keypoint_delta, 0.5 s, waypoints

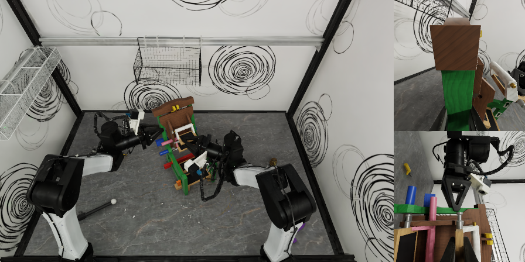R -35 672 507, -93 -2 37, 1 -100 -2, 8. L -142 683 576, 89 0 46, 44 -31 -84, 26. Camera 897, 1 77 64, 100 -1 0

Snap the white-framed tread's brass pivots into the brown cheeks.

R496515508501497500501512502 L500500500498501504503498496
